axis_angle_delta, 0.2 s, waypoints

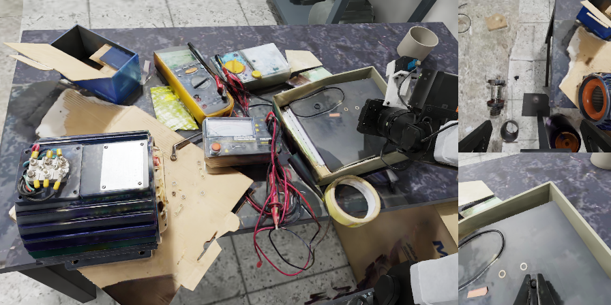R 361 -455 56, 74 -23 -63, -34 -94 -6, 8. L 278 342 303, 47 -1 -89, -1 -100 0, 95. Camera 37 7 555, 47 -24 -85, -26 -96 13

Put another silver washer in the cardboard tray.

right position: 1.3 -1.0 -0.1; rotation: -0.03 -0.75 0.66 1.3; gripper: 0.5
left position: 0.0 0.0 0.0
